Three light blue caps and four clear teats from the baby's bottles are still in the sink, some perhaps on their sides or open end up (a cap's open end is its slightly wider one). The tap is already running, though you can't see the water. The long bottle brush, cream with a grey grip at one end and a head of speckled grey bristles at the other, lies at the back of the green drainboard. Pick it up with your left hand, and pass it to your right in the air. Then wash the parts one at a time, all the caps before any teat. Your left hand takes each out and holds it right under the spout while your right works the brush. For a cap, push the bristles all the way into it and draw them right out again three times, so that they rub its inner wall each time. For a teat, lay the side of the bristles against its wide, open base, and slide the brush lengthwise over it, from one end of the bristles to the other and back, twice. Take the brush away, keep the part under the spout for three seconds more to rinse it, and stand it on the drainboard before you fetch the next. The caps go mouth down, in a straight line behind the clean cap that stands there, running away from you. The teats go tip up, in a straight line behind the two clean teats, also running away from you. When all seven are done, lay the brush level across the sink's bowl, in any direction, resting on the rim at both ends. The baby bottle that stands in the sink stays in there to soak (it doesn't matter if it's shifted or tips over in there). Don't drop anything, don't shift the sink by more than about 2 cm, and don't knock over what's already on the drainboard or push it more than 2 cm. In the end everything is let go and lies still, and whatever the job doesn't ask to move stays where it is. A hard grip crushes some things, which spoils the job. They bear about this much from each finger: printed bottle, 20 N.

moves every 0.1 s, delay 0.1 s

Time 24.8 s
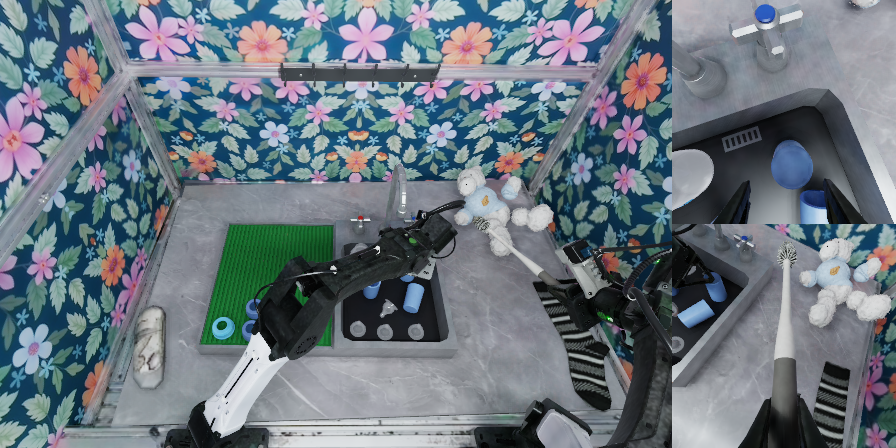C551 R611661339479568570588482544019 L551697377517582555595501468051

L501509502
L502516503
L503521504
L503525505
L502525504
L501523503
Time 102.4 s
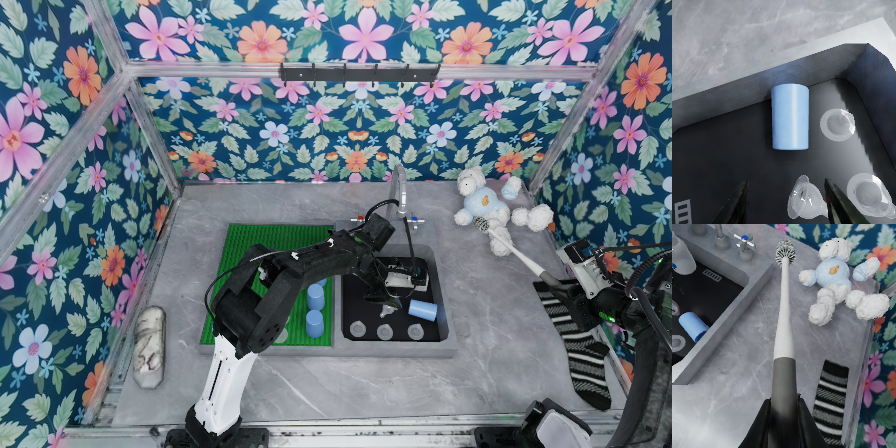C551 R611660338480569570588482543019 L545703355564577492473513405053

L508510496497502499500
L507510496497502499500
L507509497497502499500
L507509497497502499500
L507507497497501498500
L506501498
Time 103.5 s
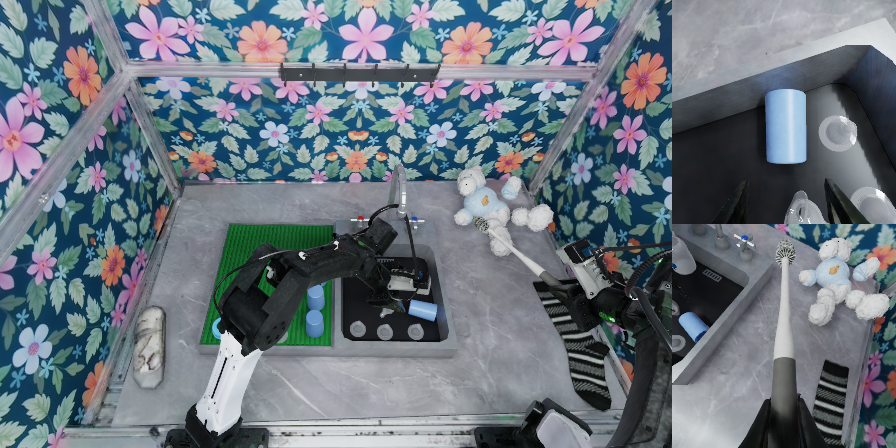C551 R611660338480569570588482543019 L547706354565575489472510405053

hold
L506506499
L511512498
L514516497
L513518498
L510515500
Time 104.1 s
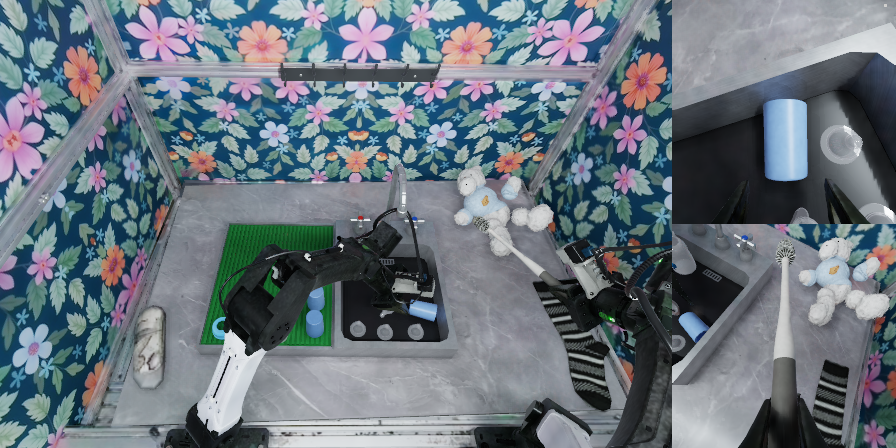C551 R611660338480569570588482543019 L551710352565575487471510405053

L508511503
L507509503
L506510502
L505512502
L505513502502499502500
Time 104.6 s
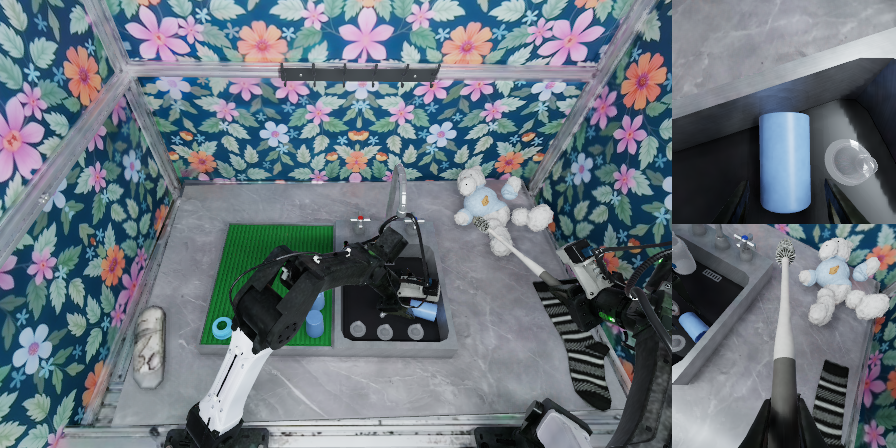C551 R611660338480569570588482543019 L554712352566574487471510405053

L503511503502499502500
L501508503502499502500
L500506504502498502500
L499505504502498502500
L499505503502498503500
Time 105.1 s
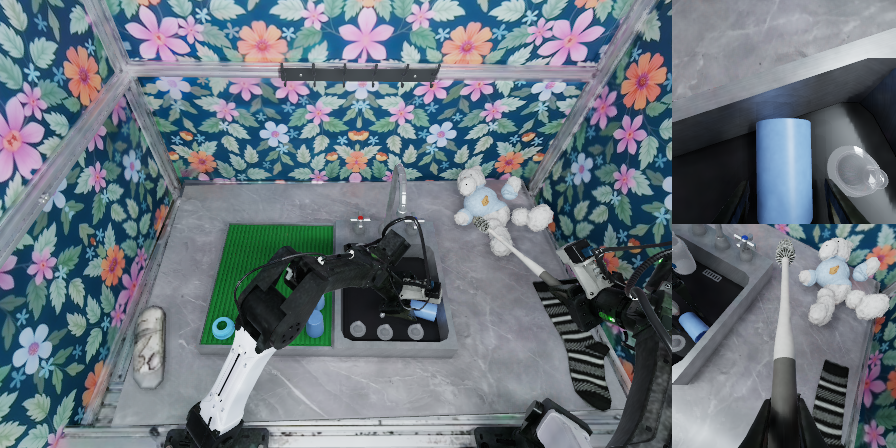C551 R611660338480569570588482543019 L555713352566574488471510405053

L498506503502499503500
L499505502
L498505501
L498503500
hold
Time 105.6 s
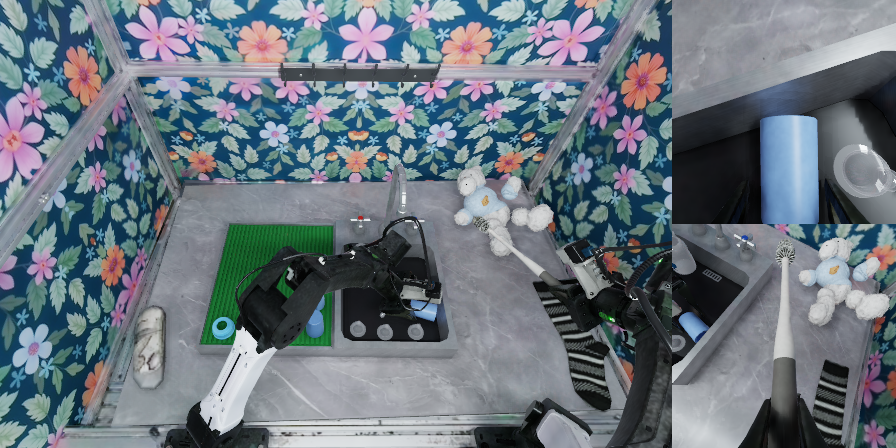C551 R611660338480569570588482543019 L555714353565575490472511405053

hold
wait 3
L500501499499500500492
L500500499499500500492
L500500499500500500484
L500500499500500500484
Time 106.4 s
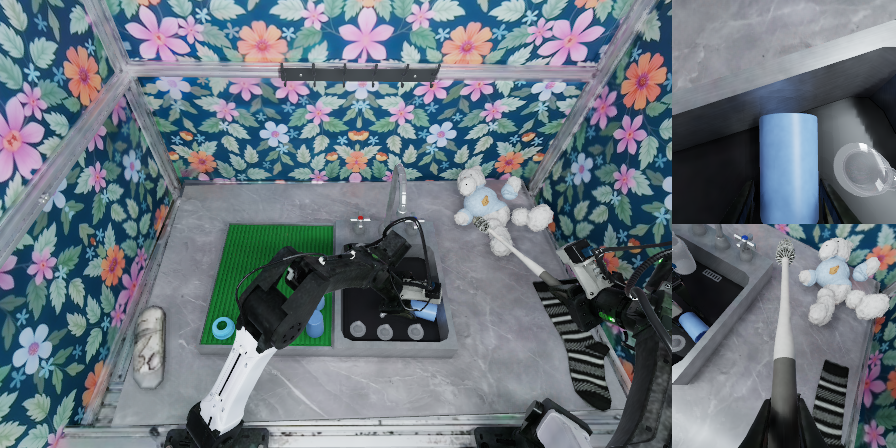C551 R611660338480569570588482543019 L554714352565576490472511405041

L500500500500500500484
L500500500500500500484
L500500500500500500492
L500500500500500500492
L496490500501500498492
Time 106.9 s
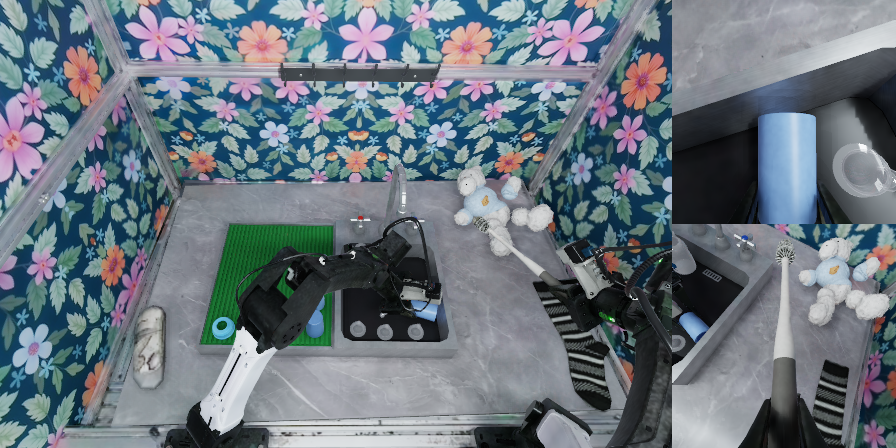C551 R611660338480569570588482543019 L554714352565576490472511405038

L493480499502500496490
R496496500501496497490 L488466498505501492490
R492492500502493494490 L484452496508501488490
R492492499502493493490 L489452500508501488490
R490486499502491490490 L491446510511502484490
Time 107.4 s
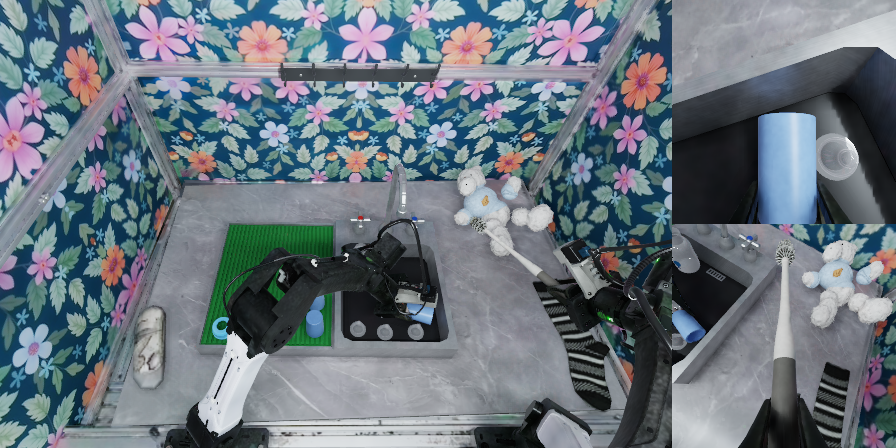C551 R609660338478569569585479548019 L550708349567574491472514405038

R489482498503489487490 L490447515513502482490
R490482498503490488490 L486456511511502484490
R489482497503489487490 L485456519512502482490
R488483496502489485490 L488455527514503480490
R489485497502490487490 L490461526513503482490
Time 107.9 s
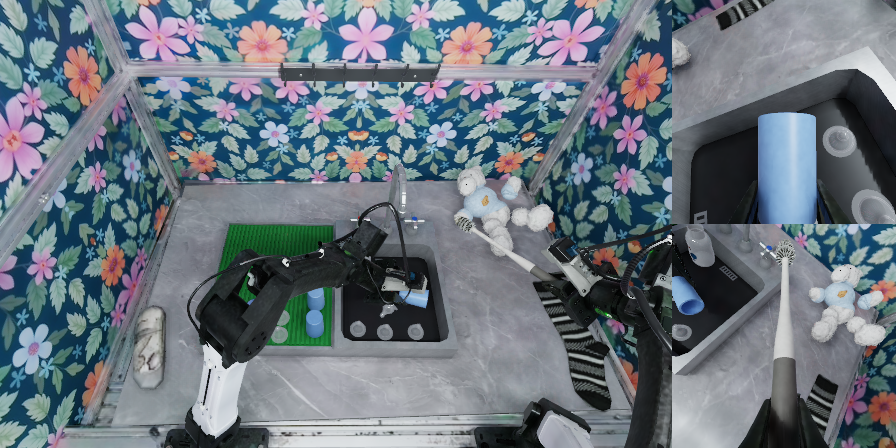C551 R603654338476569569573467559019 L545697356578563498475528407038

R490484496502490486490 L489464530514504482490
R490484495502490486490 L489465532515505481490
R491484496502490487490 L490468529514505482490
R491484496502490486490 L489470532515504481490
R492487497502490485490 L491474529515504482490
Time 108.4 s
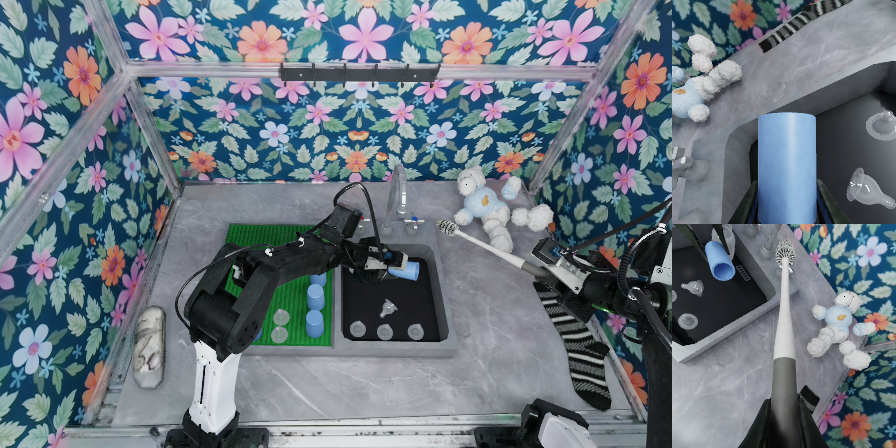C551 R598647337476570568557454568019 L540688368588547506482544412038

R492488497502491487490 L493479525513504484490
R496490498502493488490 L492479520512504485490
R499492499501494489490 L492477515511504486490
R499493499501494490490 L492477512510504487490
R499494500501495491490 L493480510508503489490
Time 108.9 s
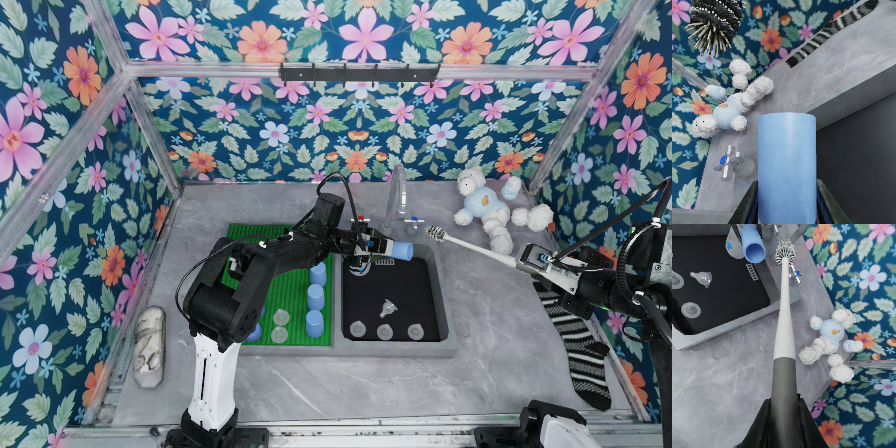C551 R593643336476571567541445573019 L537682377594532508488558419038

R500496500501496492490 L493485508506503491490
R501496501501497493490 L493489506505502493490
R502496501501499494490 L494491504503501494490
R500496503502497493490 L495493503502501496490
R498496503502494490490 L496496501501501497490
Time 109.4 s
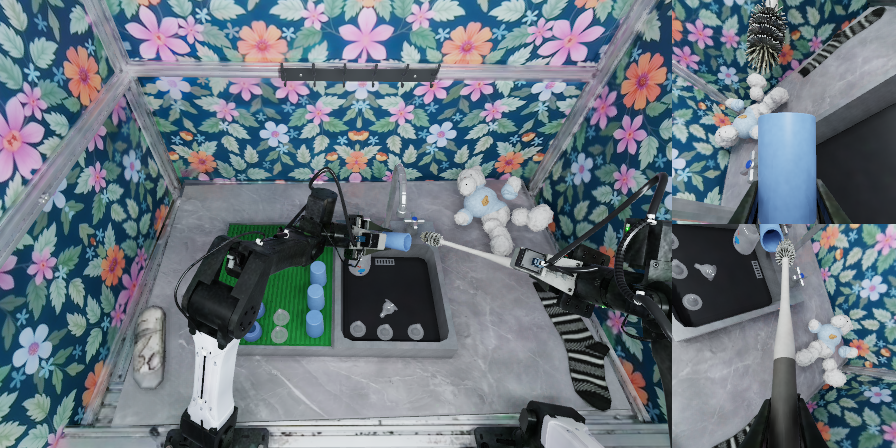C551 R592643336476572565533443575019 L536678379597525508490564423038

R497496505503491488490 L496499501
R499496505503494490490 L496499502
R502496504503497493490 L495499502
R504495503503500495490 L496499501
R504495503502501497490 L497500500
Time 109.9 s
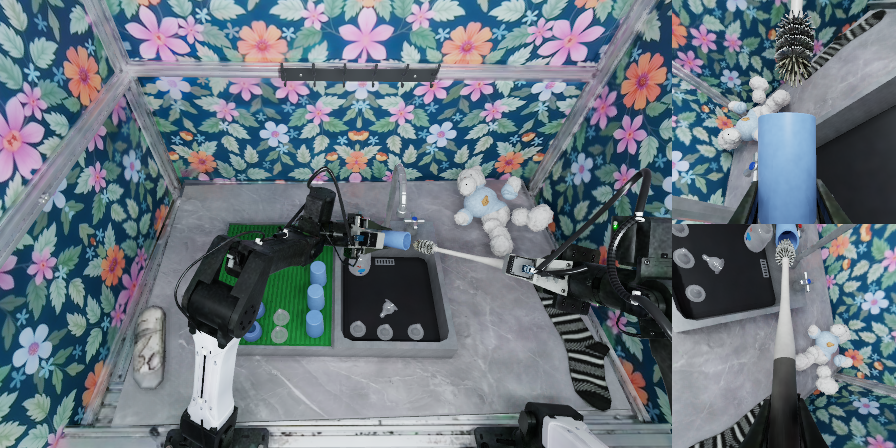C551 R590643336477573564522440577019 L535678380597523508491564424038

R504495503502501497490
R503495503502501498490
R503496503
R502497502
R501498502
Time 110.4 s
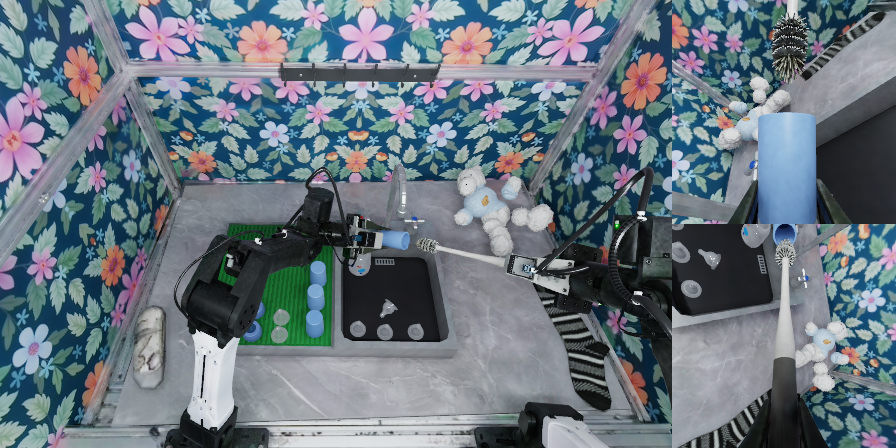C551 R591642337478573565521438576019 L535678379597523508491564424038

R501499502
hold
hold
hold
hold
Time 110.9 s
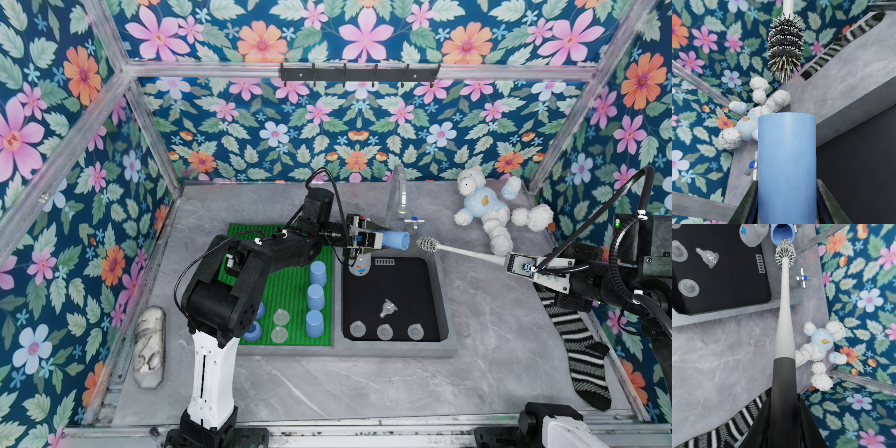C551 R591642337479572566521438575019 L535678379597523507491564424038

hold
R501504498501500501490
R502509496502500503490
R496515505502497503490
R487519515501493503490
R478520525501489502490
R474521529502487502490
R474525530501488502490
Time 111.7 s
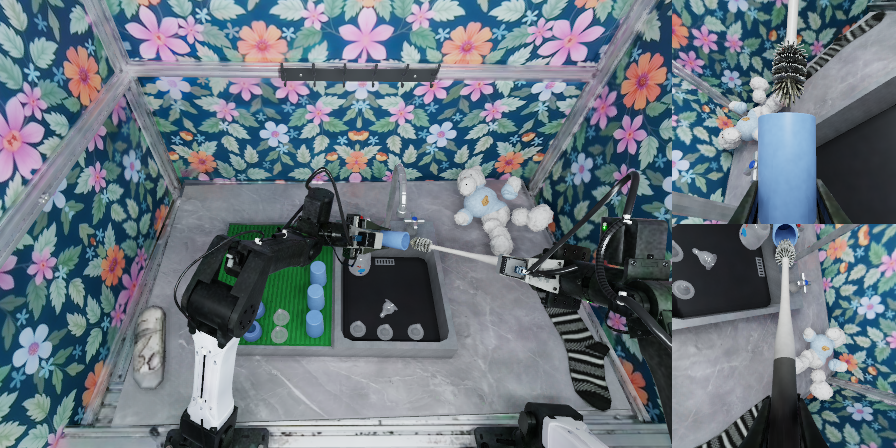C551 R587648343474571565516437576019 L535678379597523507491564424038

R474524528501489502490
R477519525501491502490
R480515520500493501490 L500498501
R488504519500496501490 L501498501
R494495519 L501498501
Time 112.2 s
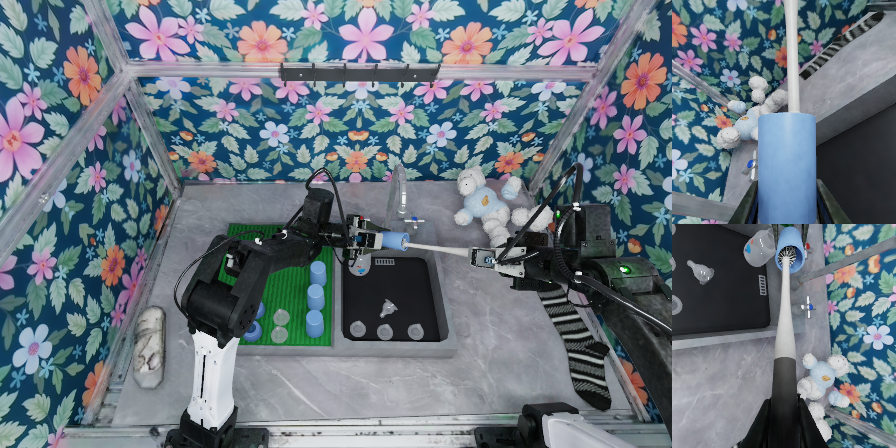C551 R579655354466571561508437577019 L535679379597523507491563423038

R502487511500501501490 L500498501
R506481503500502501490 L501498500
R512482487500505501490 L502498499
R518483477500507501490 L502498499
R521484467500509501490 L501499499
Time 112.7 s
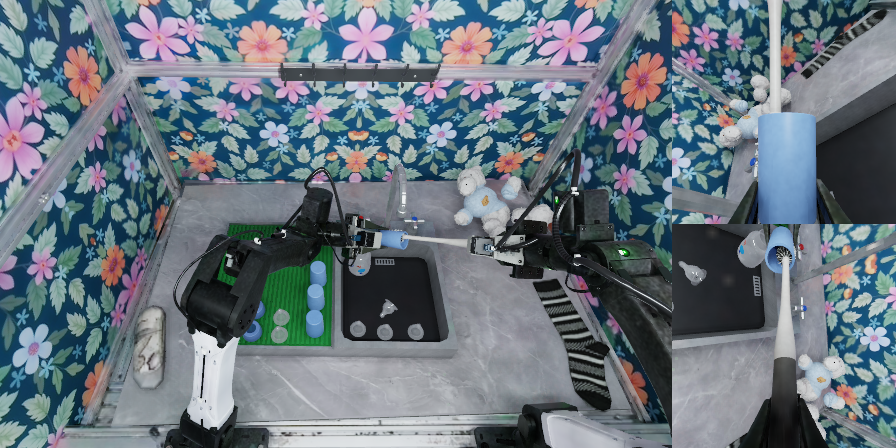C551 R583651353468572562511438578019 L535678380597523508492564423038

R523483460501510501490
R520486460500510501490
R518490461499509501490
R510496470497506502490
R505501477496504502490
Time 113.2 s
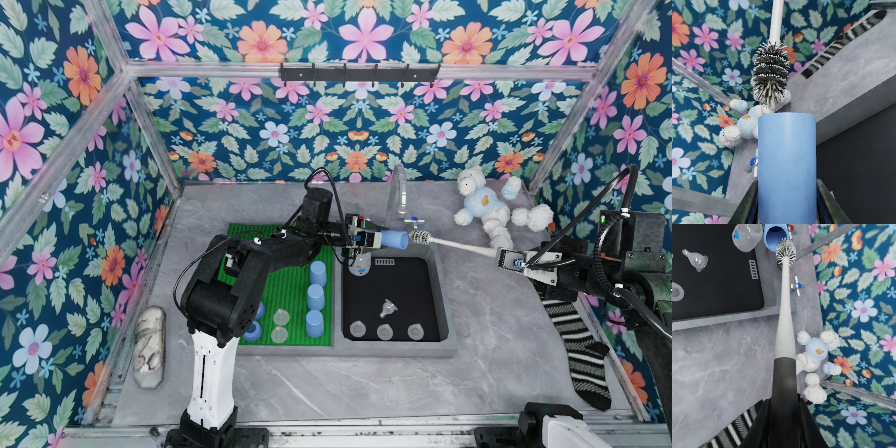C551 R591644342477569568520435573019 L535678380597523508492564423038

R495508492496499502490
R490512504497495502490
R483518515498492502490
R478524523498490502490 L501498500
R474528527498489502490
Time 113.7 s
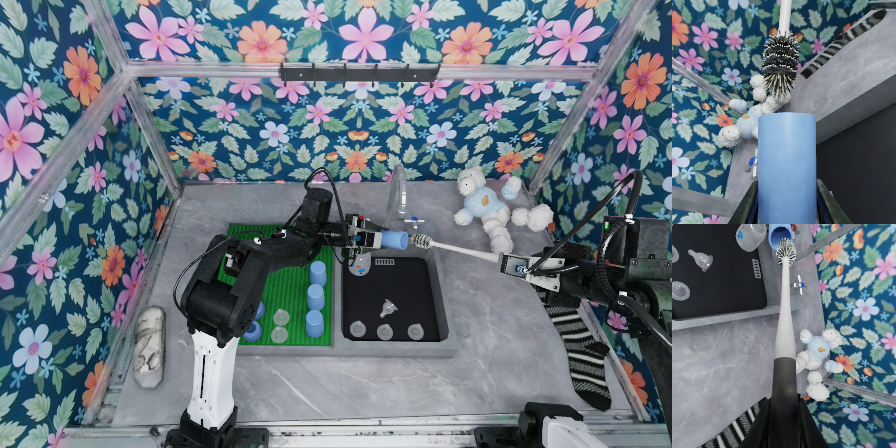C551 R587648343473570566516436575019 L534678380597523508491563423038

R475527528499490502490 L501498500
R478519525501492501490 L500498500
R481515520500493501490 L501497501
R489504518500497501490 L501497501
R495497518 L500497501
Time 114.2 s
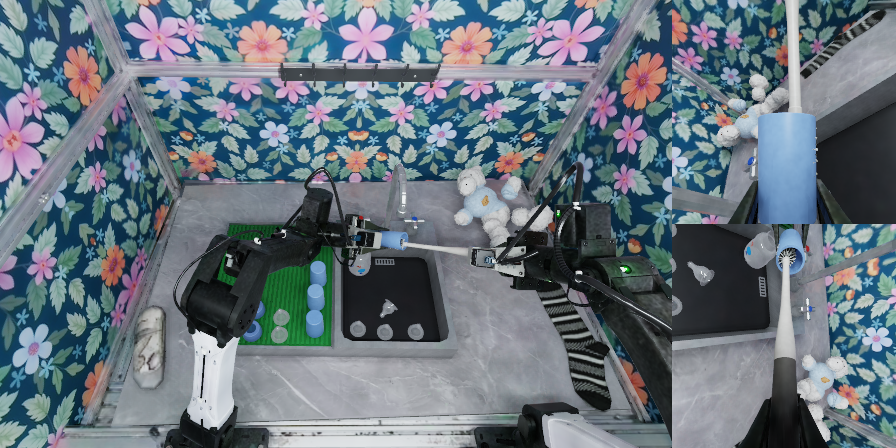C551 R579655354465571561508437577019 L535678380597523508491563423038

R502488510499501501490
R506482503500503501490
R512482487500505501490
R518484477499507501490
R522484466500509501490 L500502499
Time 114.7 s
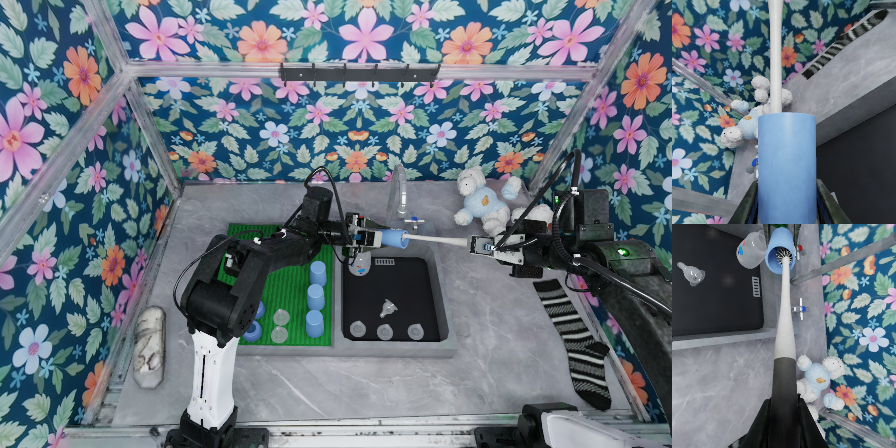C551 R582651355467572561510438578019 L535678380597523508492564424038

R522484459500510501490 L500502499
R520487458500510501490 L500502499
R517491460499509501490 L500502499
R511498469497507501490 L500502499
R506502477496504501490 L500502499
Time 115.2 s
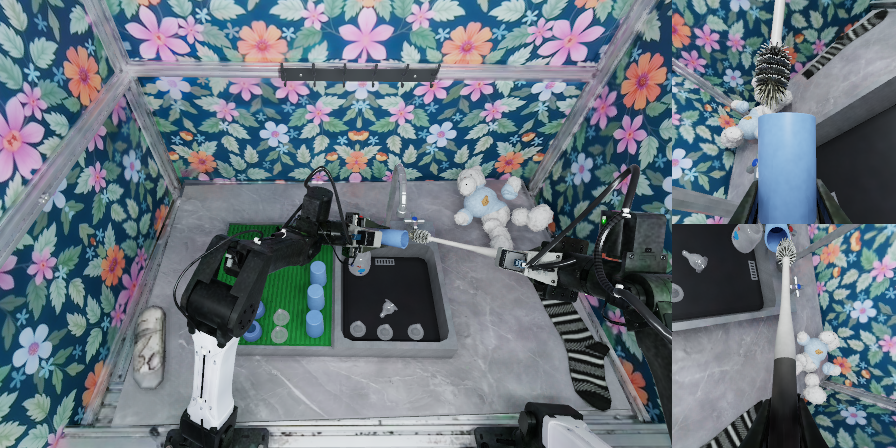C551 R590644341476569568520434573019 L535678380597523508492564424038

R497508493496500502490 L500502499
R492512505496496501490 L500502499
R484518516497493501490
R478524523498490501490 L500502499
R477529527498490501490
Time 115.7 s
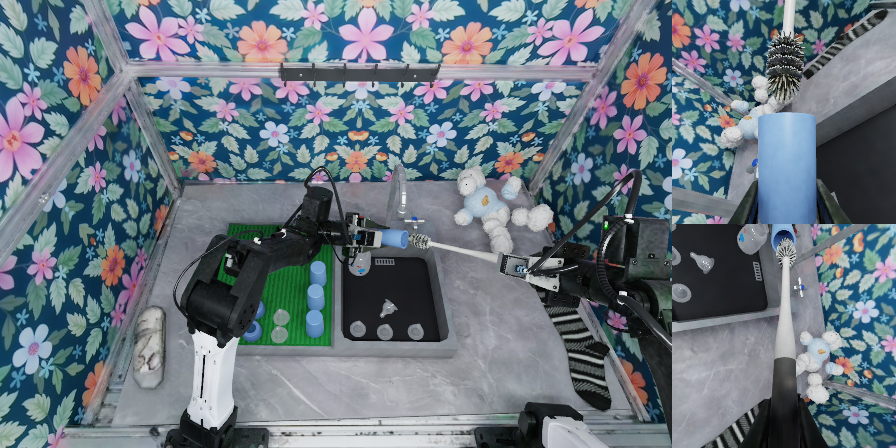C551 R587648343472570565515436575019 L535678380597523508492564424038

R478527528500491501490
R480520525500493501490
R482517519499494501490
R489506517499497501490
R495498517
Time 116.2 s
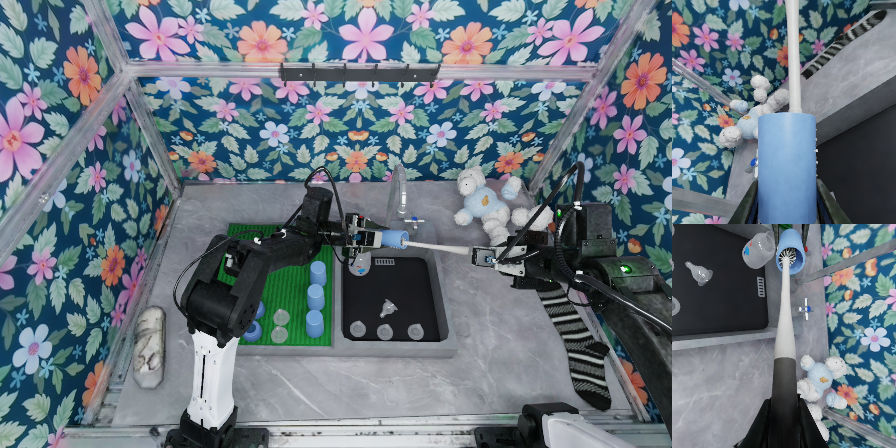C551 R579655354465570562508436577019 L535678380597523508491564423038

R502489510499502501490
R506482503500503501490
R513482487499505501490
R518484477499507501490
R521485466500509501490
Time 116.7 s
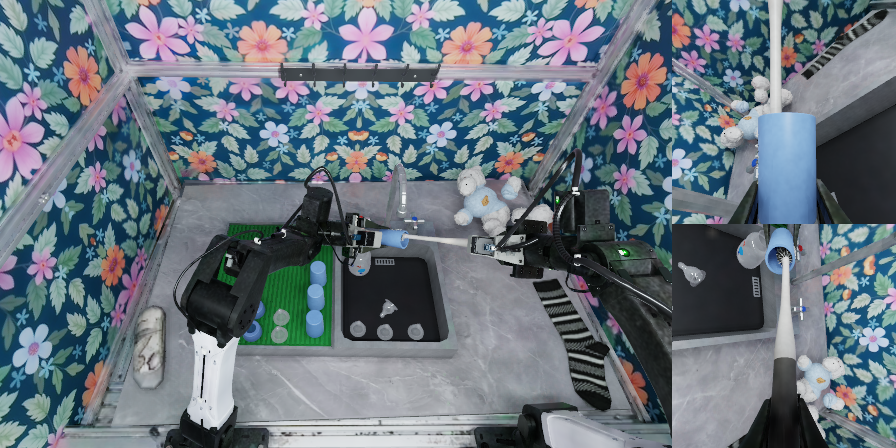C551 R582651355467572561510438578019 L535678380597522508492564424038

R522484459501510501490
R520487459500510501490
R518492461498510501490
R515494462496510501490
R515493461496510501490
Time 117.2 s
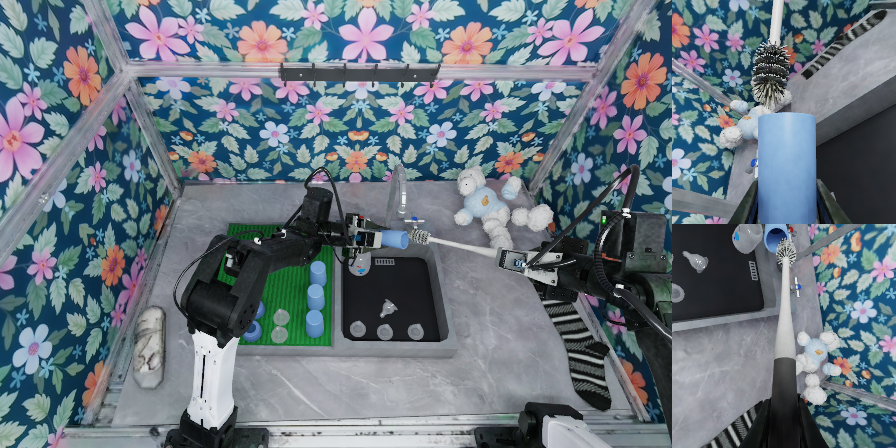C551 R590644341476569568520435573019 L535678380597523508491564424038

R514497470495512507490
R512502481494514512490
R508511492492515518490
R505515499492515522490
R506520502493517524490
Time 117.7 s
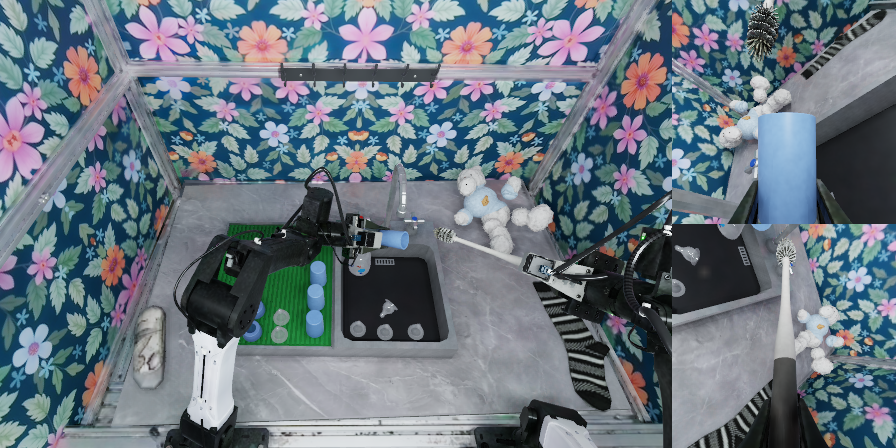C551 R597642335483568571540439568019 L535678380597523508491564423038

R506524504493517525490
R508524505494517525490
R510522505496517525490
R512522504497517524490
R510521504497514522490
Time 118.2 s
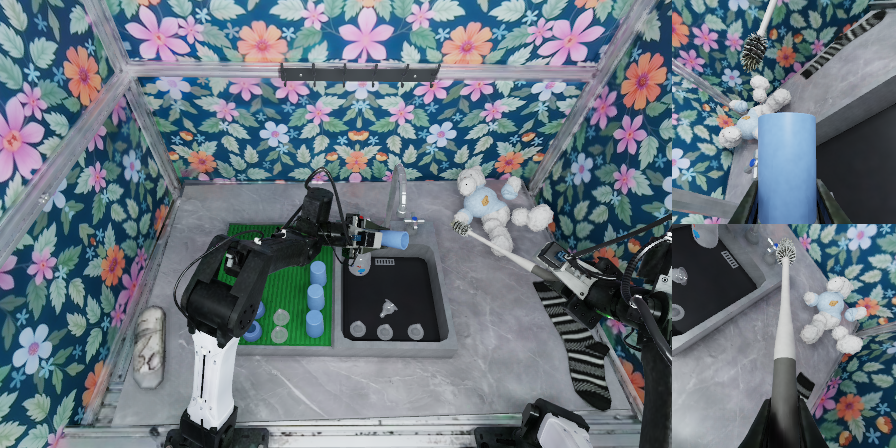C551 R604651336484569570569457558019 L535678380597523508491564423038

R508517504498511519490
R502511503499506514490
R501510502499505513490
R500510501500505512490
R502511501499505512490
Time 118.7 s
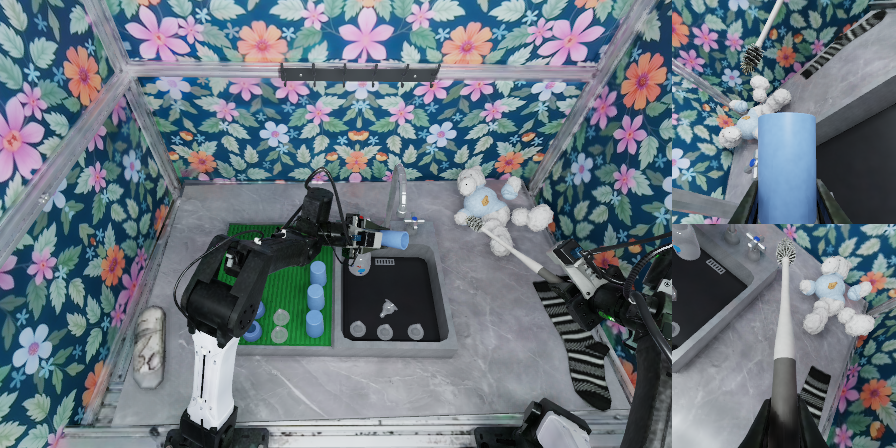C551 R609656337483568571581468550019 L535678380597523508491564423038

R501511501499505511490
R501510501499504511490
R500510501499504511490
R501510500498504511490
R498509500499503509490
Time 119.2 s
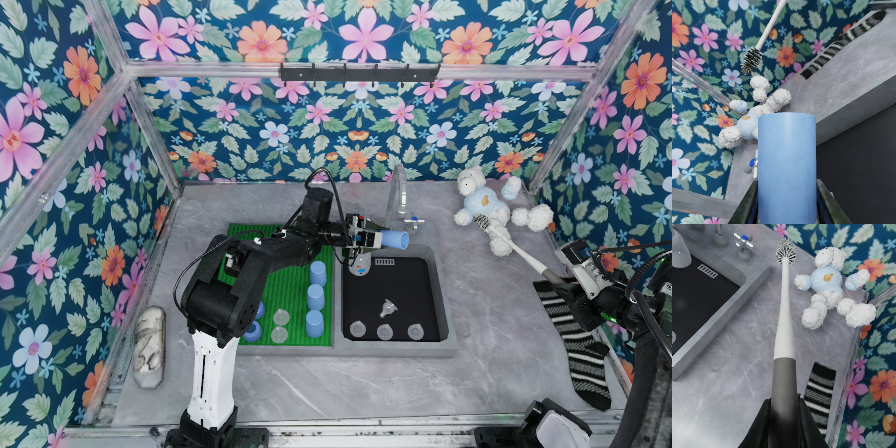C551 R612658338483568572586474544019 L535678380597523508491564423038

R496507499499501508490
R494506499499500507490
R494504498499500506490
R494504498499500506490
R494504498500500506490
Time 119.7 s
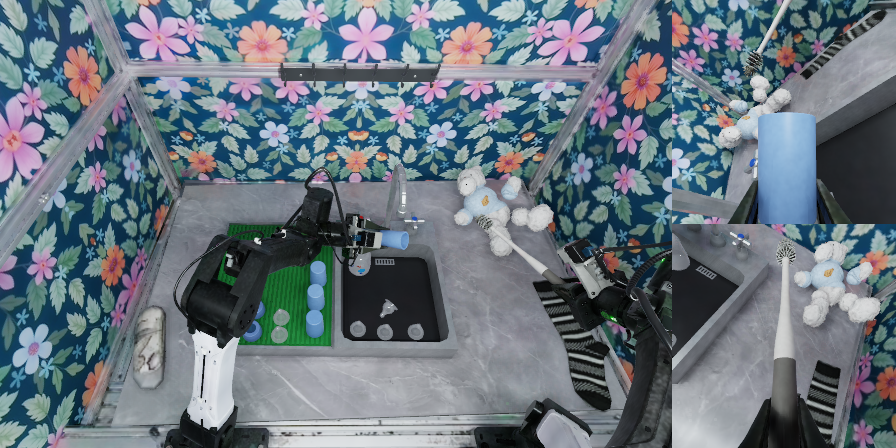C551 R612660339482568571587477544019 L535678380597523508491564423038

R495504498499500505490
R496503498499500503490
R497501499
R498501499
R498501498
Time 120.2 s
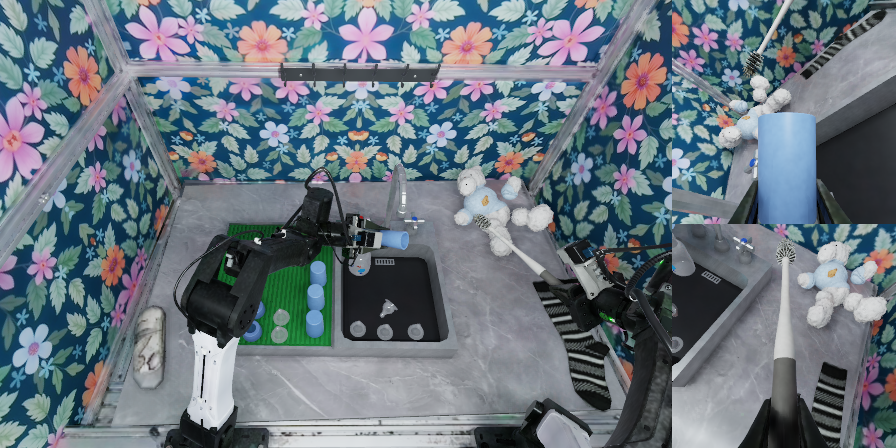C551 R611660339480567571588481543019 L535678380597523508491564423038

R499501498
R499500499
hold
hold
hold
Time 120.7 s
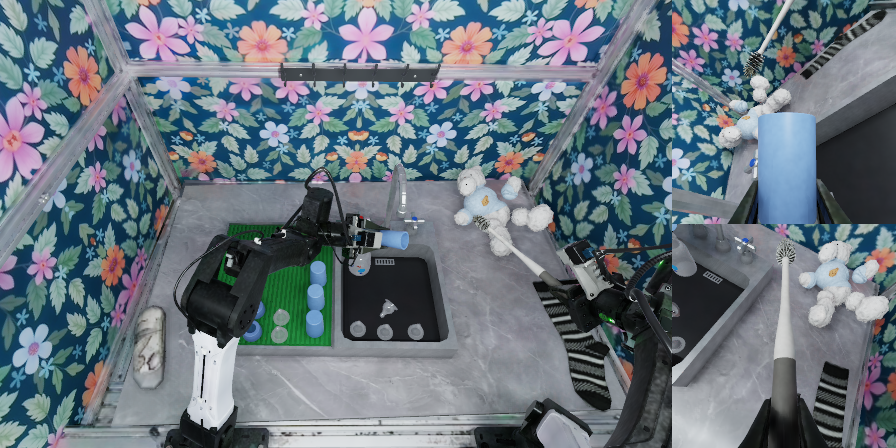C551 R611661338479568571588481543019 L535678380597523508491564423038

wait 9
L497500501494498501490
L495501501488496501490
L493502501481494501490
L492500501477493502490
L489500502475491502490
L487497503474490502490
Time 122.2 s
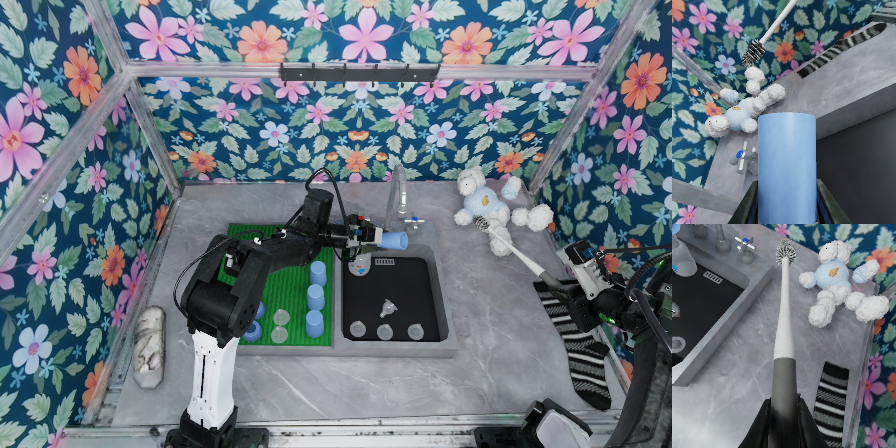C551 R611661338479568571588481543019 L534681379596527508495546411038

L486495504474490501490
L486495503474490501490
L486495503474490501490
L486496503474490501490
L487495503474489501490
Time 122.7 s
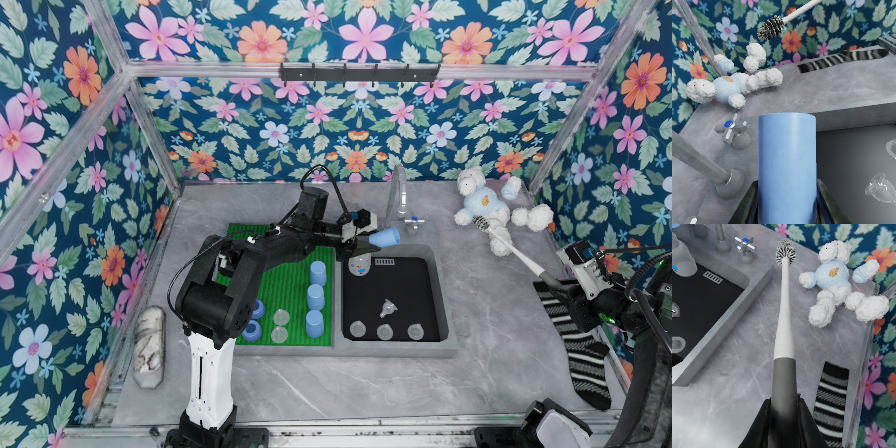C551 R611661338479568571588481543019 L529682380594532510506514401038

L487495503474489501490
L486495502475489501490
L486495503475489501490
L485494502475489501490
L486494502475488501490
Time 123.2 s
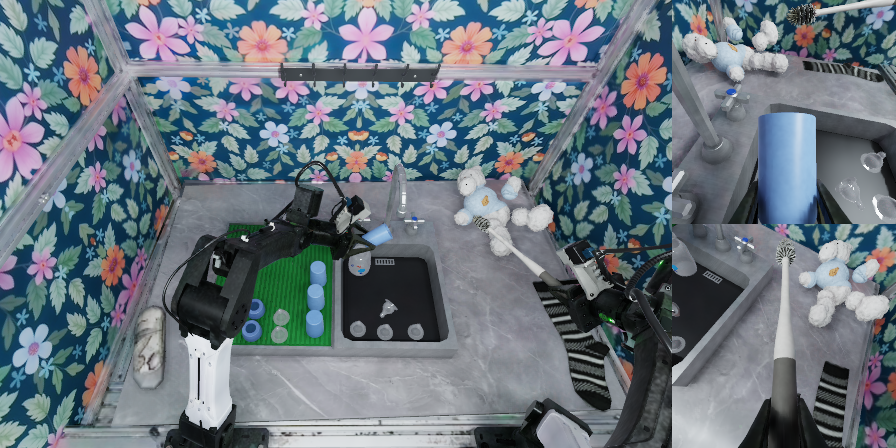C551 R611661338479568571588481543019 L525683381592538511519482403038

L486494502475488501490
L486494502475488501490
L486494502475488501490
L485495501475488501490
L485496501475488501490
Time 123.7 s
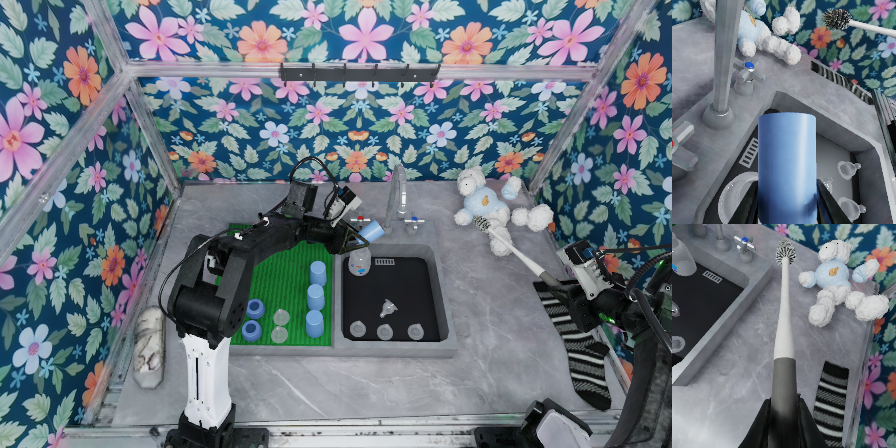C551 R611661338480568571588481543019 L521683382589544512533454418038

L485496500475488501490
L485496501475487501490
L485497500475487501490
L485498500475487501490
L486499500475487501490
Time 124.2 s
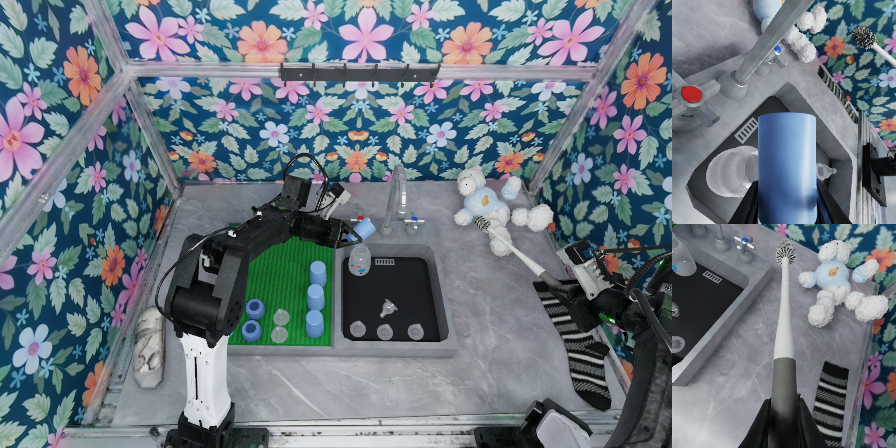C551 R611660338480568571588481543019 L516684383587549511545432442038

L486499500475487501490
L486501500474487502490
L486503500474486502490
L485505500474486502490
L485510499473486502490
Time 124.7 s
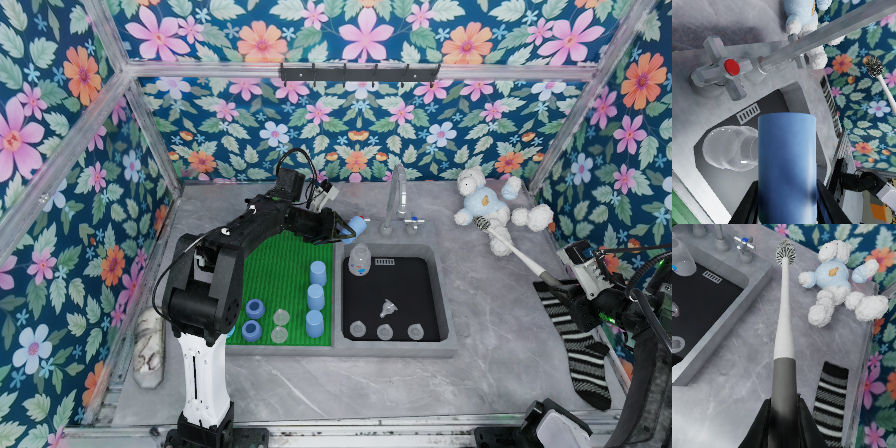C551 R611660338480568571588481543019 L512682384584553511553421471038

L485510499472486502490
L486512499472486502490
L486514499472485502490
L486517498471485503490
L486517498471485503490
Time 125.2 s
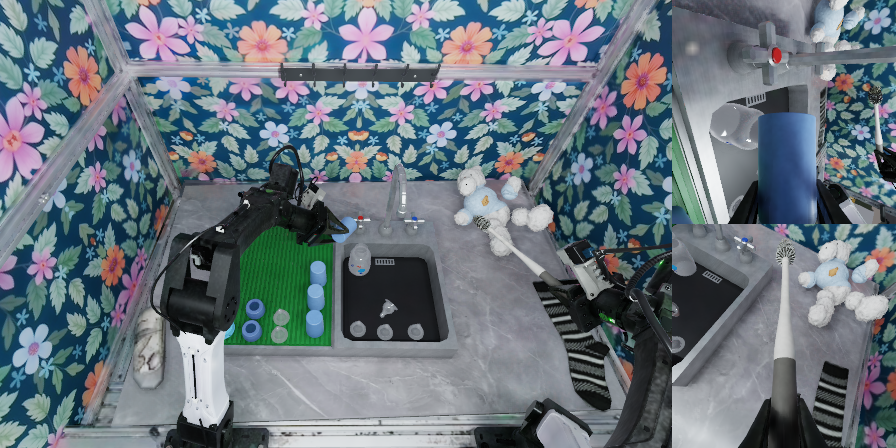C551 R611660338480568571588481543019 L507682384581557509557418508038

L487516500471485503490
L487516499471485503490
L487516498471485503490
L486517497471484503490
L487517496471484503490
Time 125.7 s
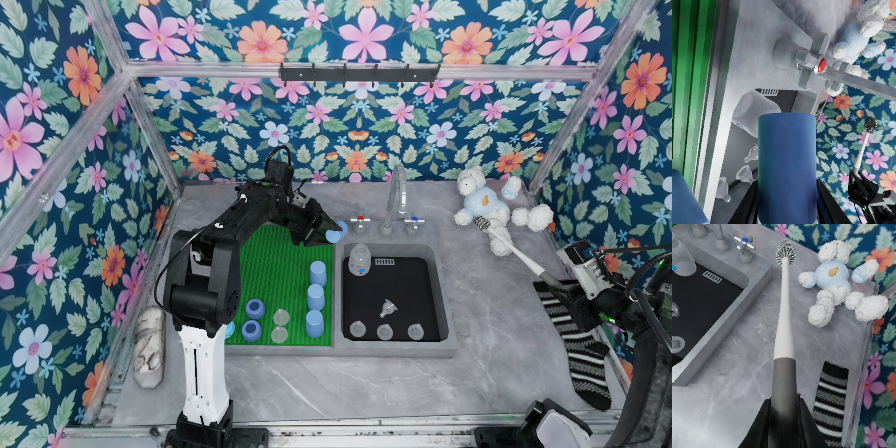C551 R611660338480568571588481543019 L504683385579561506554426539038

L487517497471484503490
L488516497471484503490
L488516497471484503490
L488517496471484504490
L489517495471483504490
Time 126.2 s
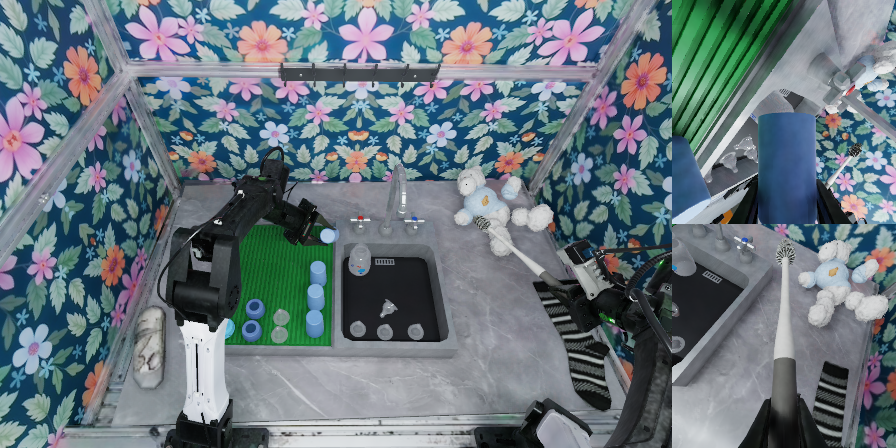C551 R611660338480568571588481543019 L500685385576564503546442567038

L489518495471483504490
L490517494471483504490
L490517495471483504490
L490517495470483504490
L491517494470482504490
